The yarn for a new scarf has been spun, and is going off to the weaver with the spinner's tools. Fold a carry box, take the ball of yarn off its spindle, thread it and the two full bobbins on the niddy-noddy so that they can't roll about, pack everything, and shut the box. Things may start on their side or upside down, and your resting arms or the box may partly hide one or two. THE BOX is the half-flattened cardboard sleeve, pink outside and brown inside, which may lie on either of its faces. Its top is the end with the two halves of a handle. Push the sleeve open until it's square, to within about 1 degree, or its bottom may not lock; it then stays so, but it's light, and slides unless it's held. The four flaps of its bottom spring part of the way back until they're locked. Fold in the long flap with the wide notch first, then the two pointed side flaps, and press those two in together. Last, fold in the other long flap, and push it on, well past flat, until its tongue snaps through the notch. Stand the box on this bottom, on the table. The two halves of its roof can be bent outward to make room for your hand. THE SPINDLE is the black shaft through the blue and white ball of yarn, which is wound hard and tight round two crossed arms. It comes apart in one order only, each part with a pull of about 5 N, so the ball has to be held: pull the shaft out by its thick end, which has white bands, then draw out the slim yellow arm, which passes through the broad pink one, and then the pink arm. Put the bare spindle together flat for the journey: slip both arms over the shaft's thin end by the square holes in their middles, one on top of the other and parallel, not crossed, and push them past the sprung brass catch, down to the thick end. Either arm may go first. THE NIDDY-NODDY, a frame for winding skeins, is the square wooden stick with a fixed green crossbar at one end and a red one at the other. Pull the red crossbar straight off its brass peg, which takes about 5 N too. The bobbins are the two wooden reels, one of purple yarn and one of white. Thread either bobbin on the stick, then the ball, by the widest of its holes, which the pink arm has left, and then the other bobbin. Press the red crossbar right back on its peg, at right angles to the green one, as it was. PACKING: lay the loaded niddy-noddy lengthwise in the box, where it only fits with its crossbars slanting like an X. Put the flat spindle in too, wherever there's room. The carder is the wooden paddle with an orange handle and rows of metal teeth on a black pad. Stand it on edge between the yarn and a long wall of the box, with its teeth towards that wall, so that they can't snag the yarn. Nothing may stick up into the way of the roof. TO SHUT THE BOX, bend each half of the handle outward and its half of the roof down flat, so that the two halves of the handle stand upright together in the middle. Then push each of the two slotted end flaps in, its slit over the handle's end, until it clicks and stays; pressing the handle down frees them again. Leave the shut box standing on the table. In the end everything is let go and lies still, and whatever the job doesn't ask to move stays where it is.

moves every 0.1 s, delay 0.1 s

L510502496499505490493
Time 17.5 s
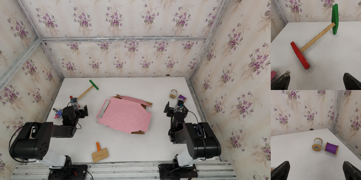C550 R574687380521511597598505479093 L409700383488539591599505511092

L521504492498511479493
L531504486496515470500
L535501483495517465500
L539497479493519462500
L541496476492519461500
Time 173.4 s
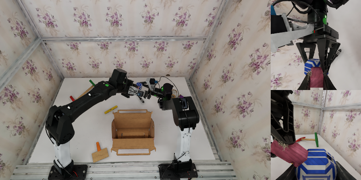C550 R511668401405492531532489594060 L510660390567557547477576440021

R499540510488504497490 L503502504496501497490
R500540510488504497490 L503502505496501497490
R500540510488504497490 L503502504496501497490
R499540510488504497490 L503503505496501497490
R500540510488504497490 L503503505497501497490
R500540510488504497490 L503503505497501497490
R500543514489503497490 L502501500497501497490
R501546518489503497490 L500498496498501497490
R502549522490503497490 L498497492498501497490
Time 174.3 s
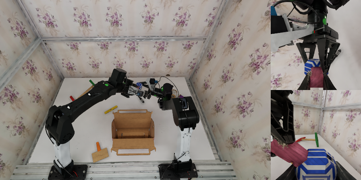C550 R511668401405492530531489594060 L510660390567557547477576439021

R502552524490503497490 L497494487499501497490
R503552524490503497490 L497493483499501496490
R504549523491504497490 L497490481499502496490
R505547521490504498490 L498491483500502497490
R503545518489504498490 L498496487
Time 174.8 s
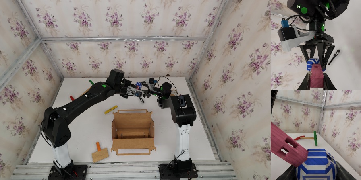C550 R512673407405492531532487594060 L509656385570555546479577439022

R500542513488502498490 L497504493
R499528510493500499490 L483532505496493508490
R498509507 L475568522488486516490
R498502506 L474591531483484521490
R497503505 L473599533481482523490
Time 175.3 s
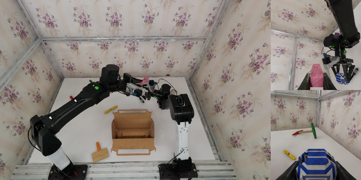C550 R513683409406497533533498594060 L516631374586530541489589457022

R498503504 L472599534481482524490
R498503504 L472599534482482524490
R498503504 L471598535482482524490
R498503503 L474594532482483523490
R498501502 L477581527485484521490
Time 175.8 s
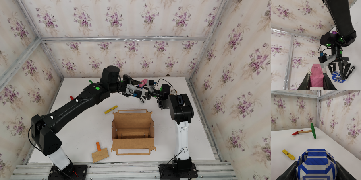C550 R513684410406497533533498594060 L513640377582538542486586451022

R499499501 L482560516488487517490
R499498501 L485537507493491512490
L488517504497493508490
L490509503498494506490
L491507503499495505490
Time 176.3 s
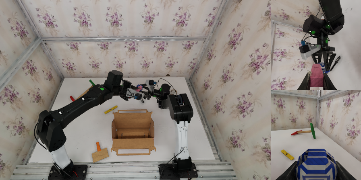C550 R513684411406497533533496594060 L511654380575550544480580443022

L491507502499495505490
L493505502499496504490
L495503501499497503490
L497501500
L499498499
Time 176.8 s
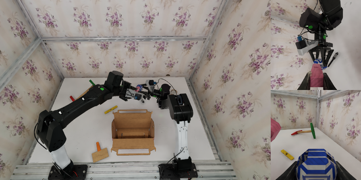C550 R513684411406497533533496594060 L508656381570554546479577440022

L501496499
L501495499
L502495499
L502495499
L502495499
L501495500
L501495500
L501495500
L501495500
L501495500
L501496500
L501497500
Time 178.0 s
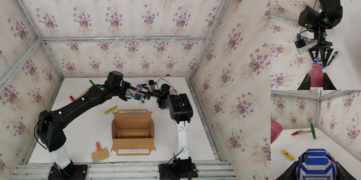C550 R512684411406497533533496594060 L508656381570555546479577440022

L500498500
L500498500
L501498500
L501498499
R499500507489506499490 L484494497494491495490
R497500514478512498490 L466490495487482491490
R498502517470517496490 L453490492482476488490
R501495516468520494490 L446494493480472488490
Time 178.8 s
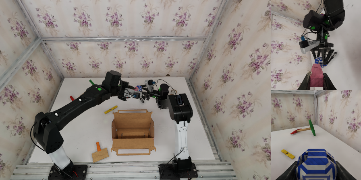C550 R511689413408505538539513591060 L502651379570552550492574434021

R506494509468521490490 L462506496483479493490
R511500503468522487490 L478518499487486498490
R514509494467521484490 L490525502490492502490
R516516487467520483490 L493528502492495504490
R517521482467519480490 L493525502494496505490
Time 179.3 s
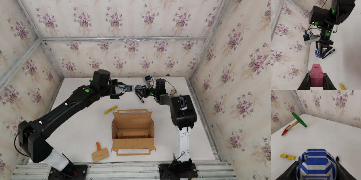C550 R512692414421536550562538569060 L494646378567550555511567426022

R519522478468518479490 L494524502495497505490
R520522475468517476490 L495521502496498504490
R522522472467516474490 L497515503497498503490
R525520468469514472490 L498509503
R527521465469513470490 L500505503
